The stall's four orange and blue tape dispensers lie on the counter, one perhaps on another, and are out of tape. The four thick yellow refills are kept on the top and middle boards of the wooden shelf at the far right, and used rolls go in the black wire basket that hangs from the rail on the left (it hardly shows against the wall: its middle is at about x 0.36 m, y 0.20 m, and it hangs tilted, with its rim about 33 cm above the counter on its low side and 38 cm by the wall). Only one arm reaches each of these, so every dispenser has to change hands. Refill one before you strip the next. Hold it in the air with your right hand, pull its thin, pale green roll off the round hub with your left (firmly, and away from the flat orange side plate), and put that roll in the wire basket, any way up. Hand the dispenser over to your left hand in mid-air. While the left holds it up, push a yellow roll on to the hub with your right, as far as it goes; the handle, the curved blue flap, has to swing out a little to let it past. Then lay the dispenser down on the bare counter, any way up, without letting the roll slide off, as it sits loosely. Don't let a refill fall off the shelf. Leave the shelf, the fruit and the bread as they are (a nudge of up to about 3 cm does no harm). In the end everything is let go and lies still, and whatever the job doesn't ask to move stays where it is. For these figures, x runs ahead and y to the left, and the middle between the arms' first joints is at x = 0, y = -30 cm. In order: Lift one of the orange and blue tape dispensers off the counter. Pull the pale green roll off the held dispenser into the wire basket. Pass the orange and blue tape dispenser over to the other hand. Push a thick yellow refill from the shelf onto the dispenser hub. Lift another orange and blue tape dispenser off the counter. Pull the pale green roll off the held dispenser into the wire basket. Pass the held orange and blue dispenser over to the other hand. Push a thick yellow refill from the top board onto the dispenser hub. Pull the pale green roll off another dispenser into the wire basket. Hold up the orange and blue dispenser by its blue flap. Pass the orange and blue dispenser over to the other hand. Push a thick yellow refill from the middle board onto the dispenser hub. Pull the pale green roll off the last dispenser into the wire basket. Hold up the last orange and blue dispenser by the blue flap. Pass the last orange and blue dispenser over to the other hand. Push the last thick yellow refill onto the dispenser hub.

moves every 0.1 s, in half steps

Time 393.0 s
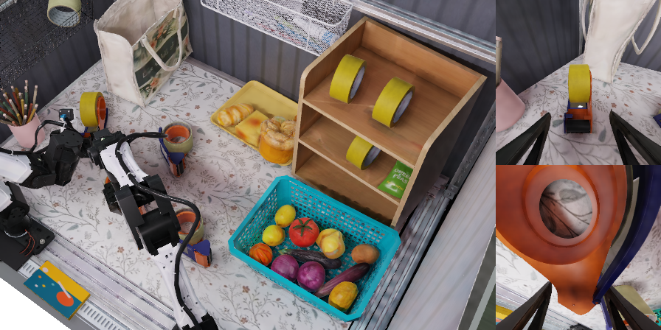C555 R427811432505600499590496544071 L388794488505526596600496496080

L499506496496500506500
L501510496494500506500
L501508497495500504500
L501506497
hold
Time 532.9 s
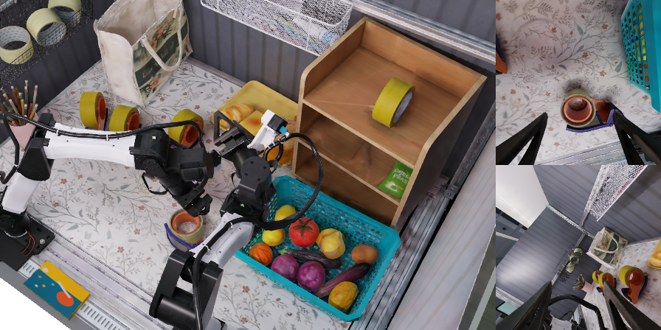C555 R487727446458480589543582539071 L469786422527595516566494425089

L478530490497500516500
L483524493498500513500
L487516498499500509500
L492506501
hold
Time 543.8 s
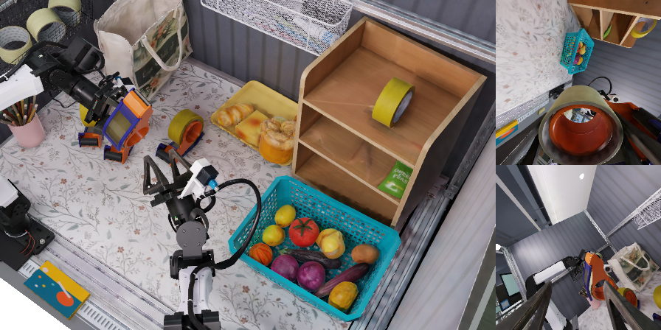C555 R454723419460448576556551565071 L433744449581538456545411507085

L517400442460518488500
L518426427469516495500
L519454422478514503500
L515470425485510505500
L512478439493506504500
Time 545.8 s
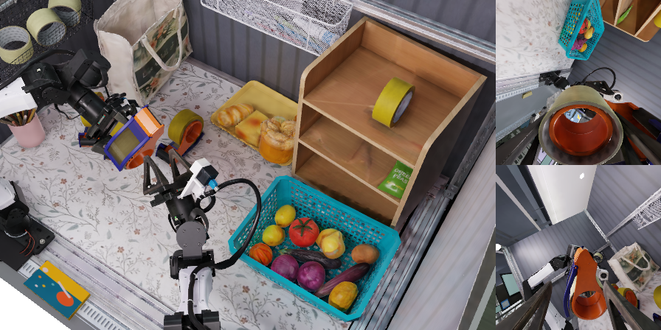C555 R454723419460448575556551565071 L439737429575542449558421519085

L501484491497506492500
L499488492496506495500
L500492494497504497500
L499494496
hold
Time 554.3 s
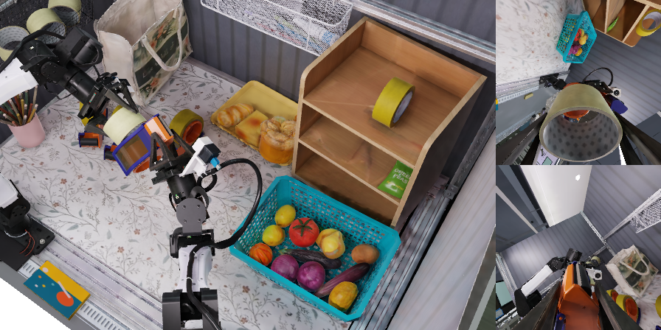C555 R456718429463449578557554562046 L435731442578540452554418520086

R492490484503494501490 L520462567518490479500
R491490484503494501490 L504460570523484482500
R492492488503494501490 L485454576530480484500
R492498494500494500490 L478458566530480488500
R495508497499496498490 L457464556533478498500
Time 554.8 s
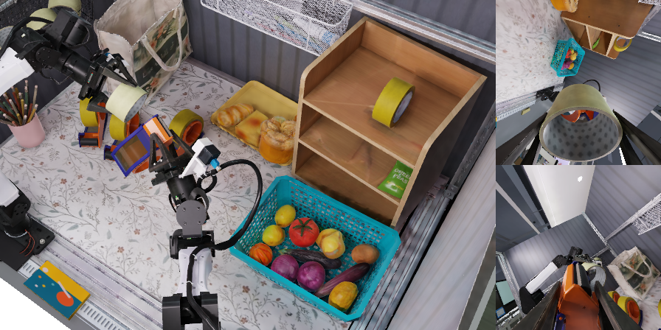C555 R455716427462448576556552564046 L434726456586539467546413517086

R497514497502498493490 L440472543534476506500
R499514498502500493490 L441476532530478507500
R490514514507506483490 L428474524535478511500
R478516535511512471490 L418474519541478516500
R469526554516516459490 L410474521547474520500
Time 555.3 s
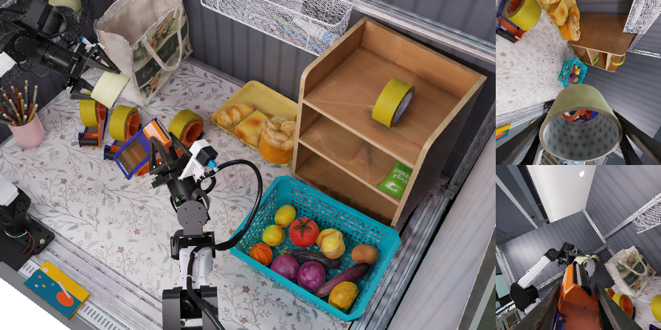C555 R454722429459451577561548563046 L423723463587548487549414510086

R464522563518520454490 L406478521550474524500
R462506557527520449490 L408482516549476526500
R463494552534520449490 L411486517549476528500
R464494552536520448490 L413490518549478532500
R463500554533520447490 L415490517549478534500
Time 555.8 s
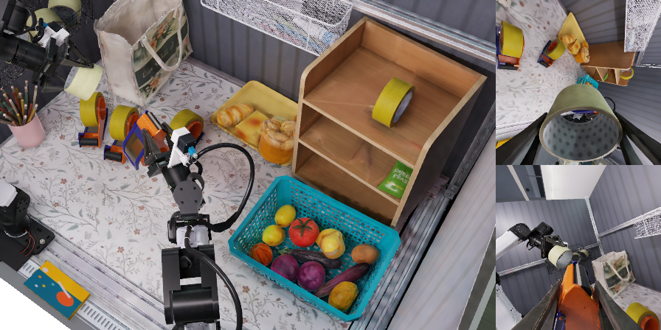C555 R447729442453457577578522559046 L408721466579560514561421497086

R463504554533520447490 L413488518550480536500
R462504557533518447490 L413488518550480536500
R462508557533518447490 L411486519549480539500
R460510557533516447490 L412486521549480541500
R460512557533516447490 L410484521547480541500
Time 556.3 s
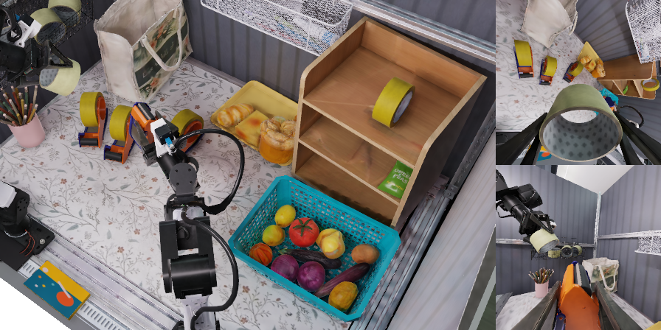C555 R440734453448461576584488552046 L394720469562568538577437488086

R461512559534516449490 L409482524546480544500
R461516559532516449490 L405480525546480544500
R459520562531516448490 L403478526545478546500
R459524562529514448490 L395476526543476547500
R458526564529514448490 L391476528541474548500
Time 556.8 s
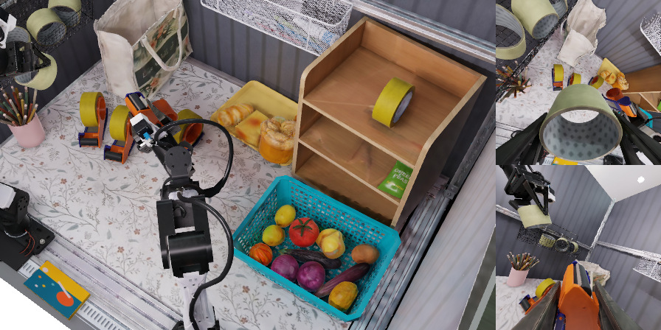C555 R433738464443464574580455540046 L379720472540570559591460487086

R460530564527512449490 L389474533537472547500
R459532562526512451490 L390474532533472544500
R467526547521508461490 L413478529526478535500
R470524542518508465490 L415476535526480534500
R470524542518508465490 L415472541526480535500
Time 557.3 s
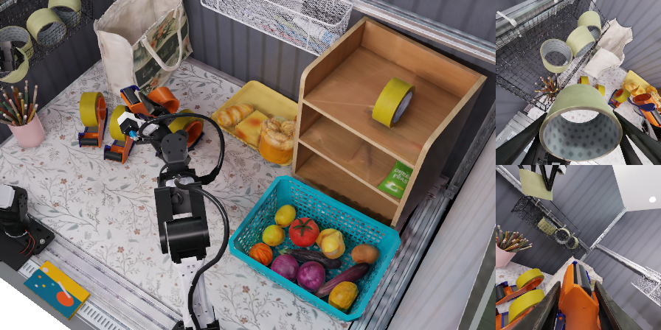C555 R428743474439469573568432527046 L362719476515568572598480498086

R470520544518506467490 L415470543526480534500
R470524544517506469490 L418470552522486541500
R470528542517506469490 L420468562520488548500
R475522532513504477490 L439472556516492541500
R480514521507502483490 L448486566509496546500
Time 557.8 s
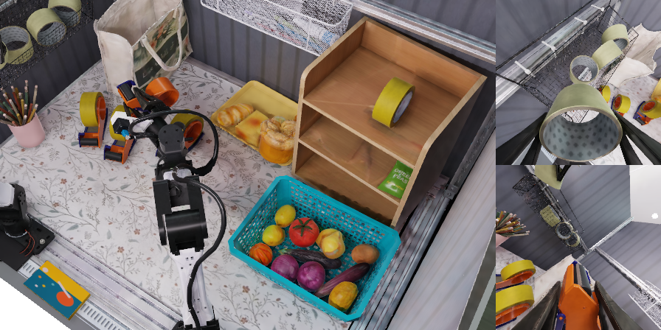C555 R425747480437472572556419518046 L350719485497566575600499505086

R485508511503500491490 L455496568505498547500
R488502508503500495490 L460496557505498540500
R488498508 L467506547504498530500
R490498508 L476508535503498522500
R492500507 L480510528503496516500
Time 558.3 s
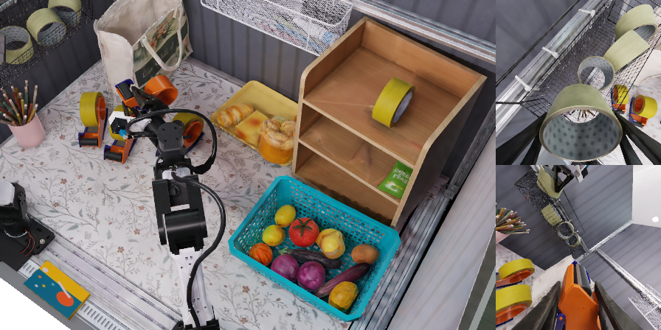C555 R424746481436472572554417516046 L346725492487569571599515504086

R495506504 L481506525504496513500
R497510503 L482500523506496511500
R499506503 L484498522508496510500
L485498520507496508500
L487500519507496508500
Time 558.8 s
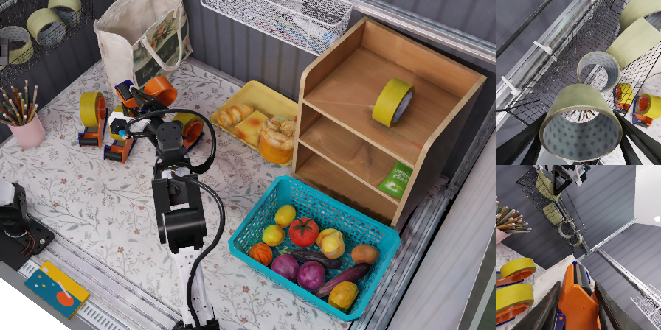C555 R423748481436473572553417517046 L345729494486571569599516503086

R502496499 L487498517507496508500
R499496498 L487498517507496508500
R500496500 L486494515507496508500
R499496498 L485490513509496508500
R499496498 L487486511509496508500
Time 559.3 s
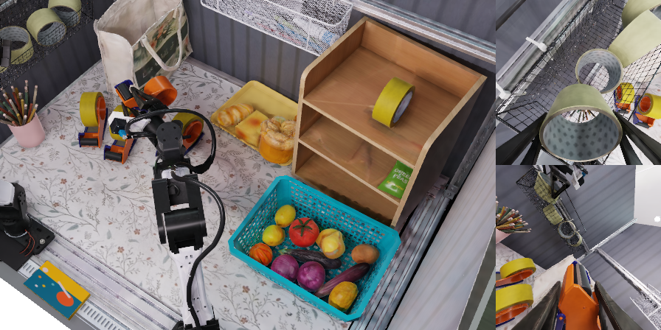C555 R423748481436473572553417517046 L345732495486572568599516503086

L487484511509496508500
L487482511509498508500
L487480511509498508500
L488482508509496508500
L489486506506496506500
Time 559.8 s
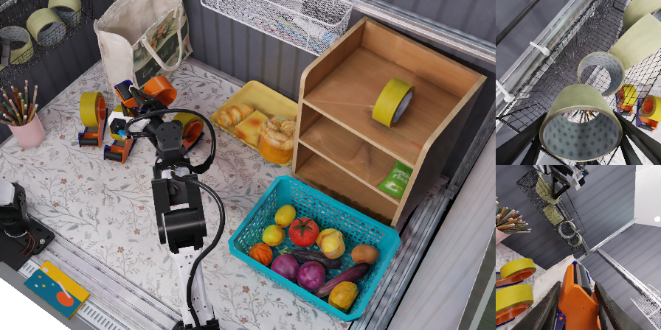C555 R423748481436473572553417517046 L344731496484570569598518503086

L492490503506498504500
L498492501
L499496498
L501498496
L501498496
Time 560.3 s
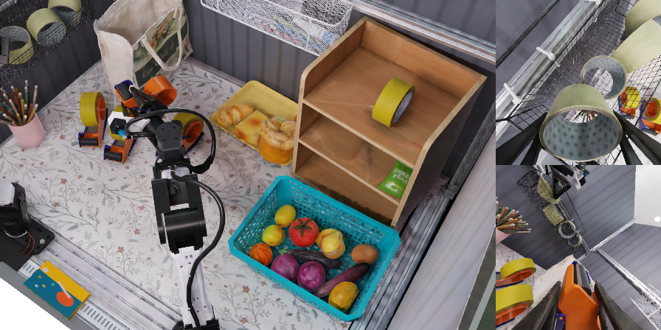C555 R423748481436473572553417517046 L344730497483569571598520504086

hold
hold
hold
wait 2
L502502499497500499514
L502502499497500499505
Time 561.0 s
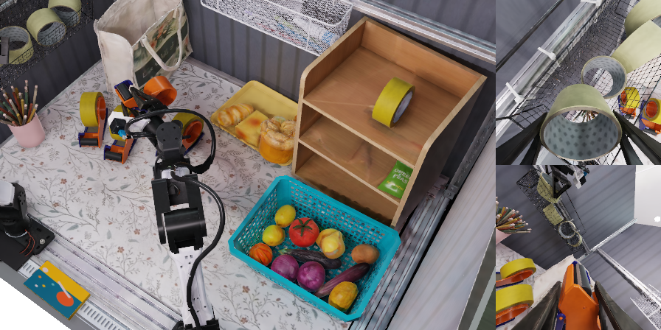C555 R423748481436473572553417517046 L344730497483568571598520504086

hold
hold
hold
hold
L502480493504500499500
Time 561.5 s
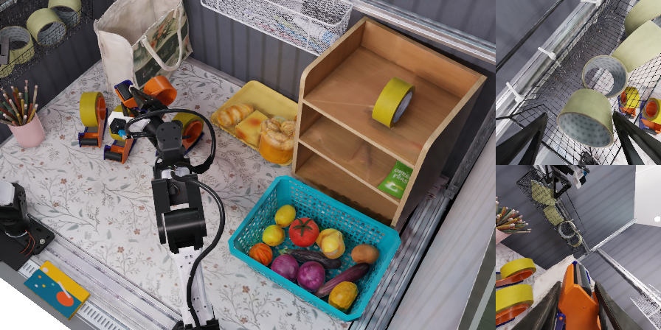C555 R423748481436473572553417517046 L344729496483568571598520504089

L504460488509502501500
L529450478509510501500
L553454468506518504500
L551472470501518504500
L558500470493520504500
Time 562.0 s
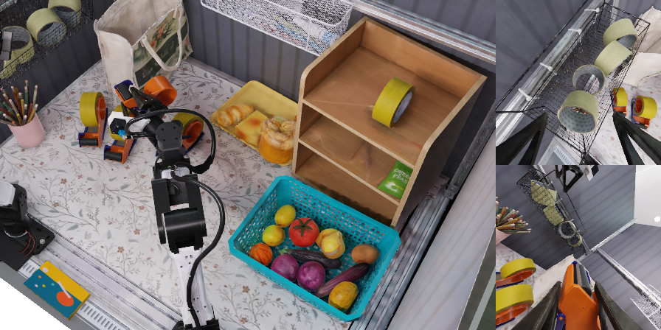C555 R423748481436473572553417517046 L351720493489564576598521496089

L560520470489522504500
L564522470489522504500
L564526470488524502500
L566532470488524502500
L561534474488522502500
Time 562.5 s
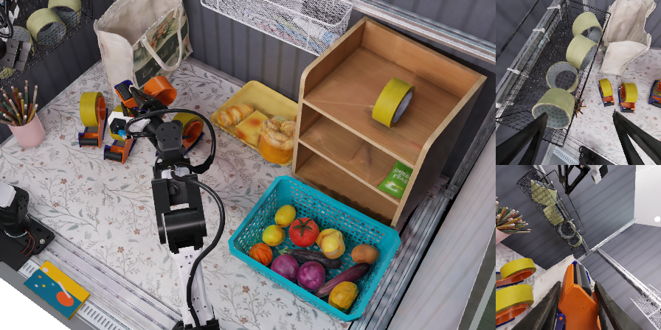C555 R423748481436473572553417517046 L363723488501568573595522478089

L565538472487524500500
L565540474487524500500
L564540477487524500500
L570538475487526500500
L576536475487528498500
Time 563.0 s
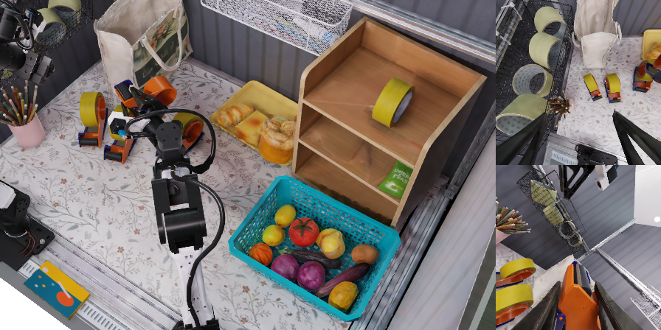C555 R423748481436473572553417517046 L378729483515573567588520457089

L578538476487528498500
L583540477487528498495
L587540477485528499495
L588534479487528498494
L590528479487528498494
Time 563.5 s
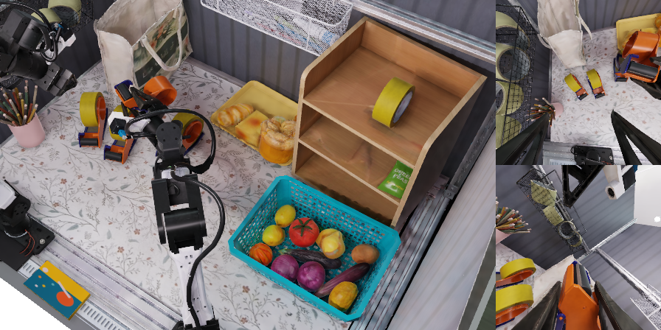C555 R423748481436473572553417517046 L392734478527578556577517439083

L594522477489530497494
L589514477491528497495
L583502477491528497500
L575494477492524496500
L564494477491522499500
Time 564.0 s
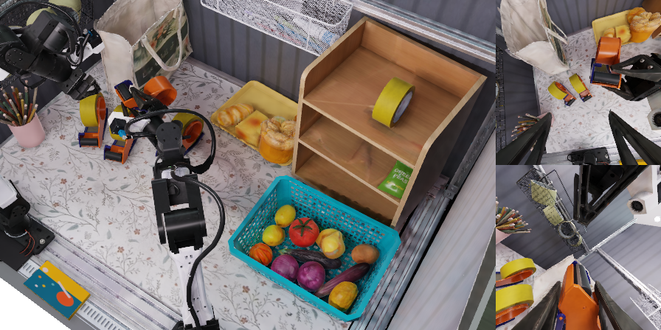C555 R423748481436473572553417517046 L408735474537581547566513426077

L551502475491520503500
L531506479491514505500
L525508479493514504500
L521508480493514504500
L523506480493514504500
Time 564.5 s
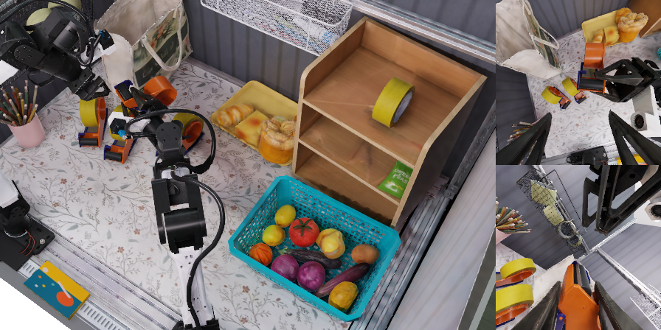C555 R423748481436473572553417517046 L414735472539582542560511421077

L523506482493512504500
L523508482493512504500
L522510482493512504500
L522508482495512504500
L516508484495510504500
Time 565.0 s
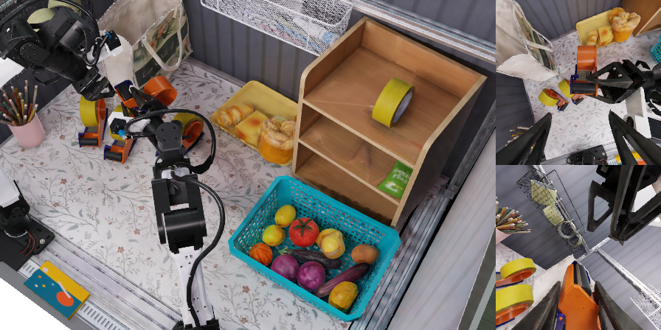C555 R423748481436473572553417517046 L417734471541583538557510418077

L510508486495508504500
L506508487497506503500
L504508488497506503500
L505508490497506503500
L505510490497506503500
L503508491497504503500
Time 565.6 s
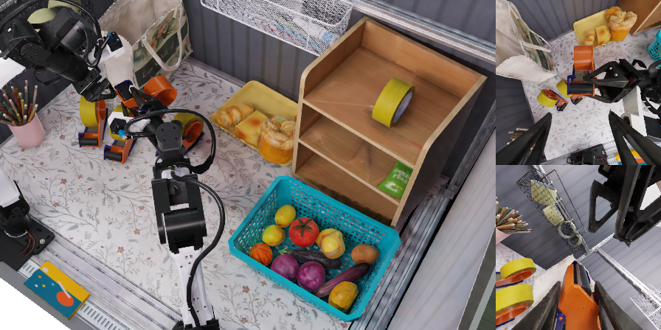C555 R423748481436473572553417517046 L418734470541583537555509417077

L502508493
L501506497
L500506500
hold
hold
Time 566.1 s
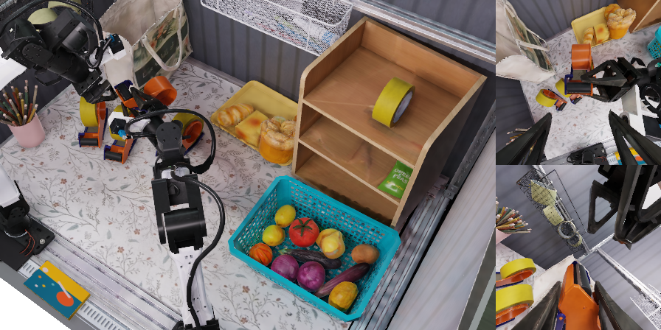C555 R423748481436473572553417517046 L418735469541584536554509416077

hold
L509526514504504492500
L519548525507506483500
L520538527508506480500
L530510534513504475500
L539490536517504473500
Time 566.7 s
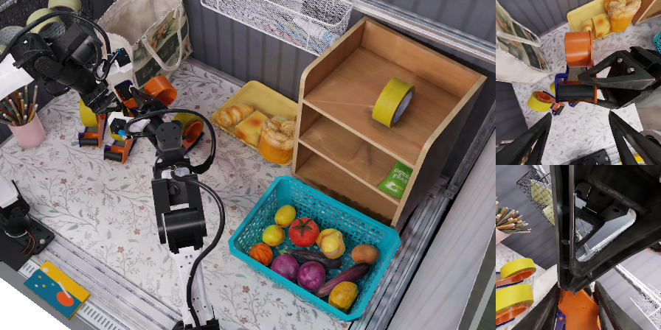C555 R423748481436473572553417517046 L420747471543584533551508414077

L533500531512502479500
L523500526510500484500
L519494525510498486500
L516494524509498489500
L515496520507498489500
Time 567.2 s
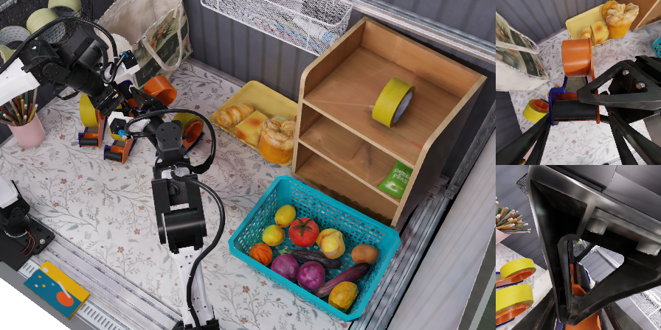C555 R423748481436473572554417517046 L424751474546582534550507414077

L513498519506498492500
L511500520506498492500
L504500513503496497500
L499502509502496499500
L496498508
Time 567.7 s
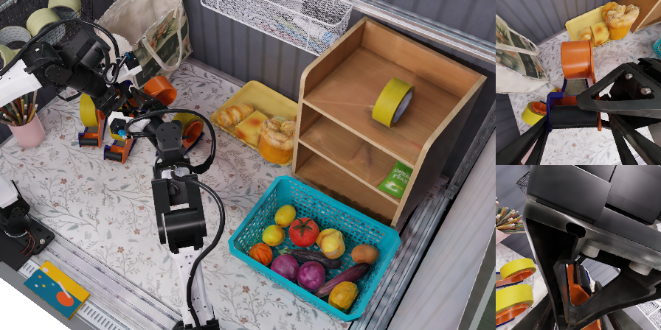C555 R423748481436473572554417517046 L425752474547581534550507414077

L497498505
L497498505
L498498507
L496498508
L496498508
L497498505
L497498505
L497498505
L497498505
L497498505
L499496504
L501494504
L501494502
L500494500
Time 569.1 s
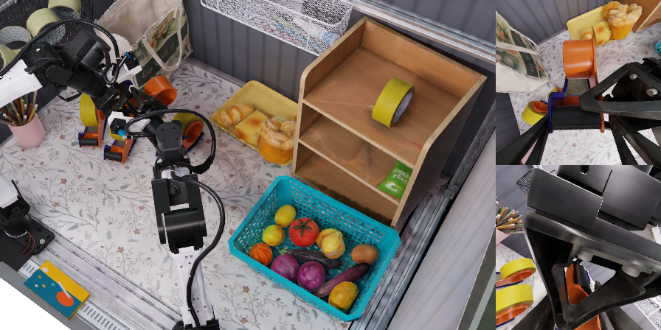C555 R423748481436473572554417517046 L425753475546581535551508414077

L500494500
L500496500
L500496500500500500460
L500496500500500500460
L503496495497502499460
L504496494497502499460
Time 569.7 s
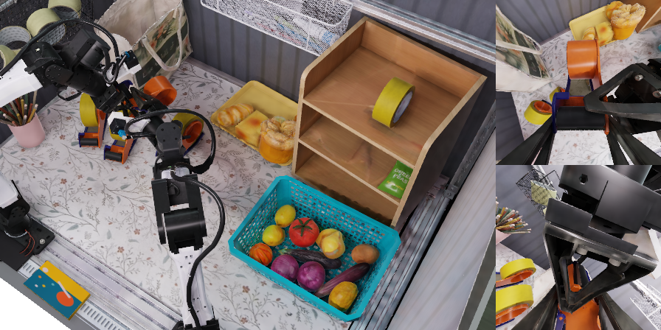C555 R423748481436473572554417517046 L424752476546581537552509415061

L504496494497502499460
L503496495
L503496495
L503496495
L504498494
R503502501 L505500496
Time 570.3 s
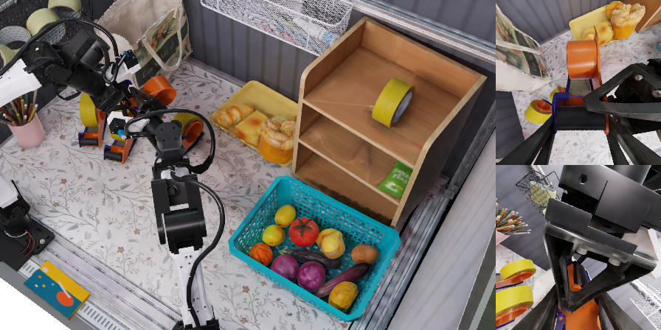C555 R423747481436473572554418517046 L424752476545581537552509415061

R503504503 L504500499
R501504502
L504500499
L505500496
L505500496
L504500499
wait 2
L503500497
R500504500501498497518 L503500497
R500504500501498497518 L504500499
R498504501501498497517
R499504503 L496500508505496503490
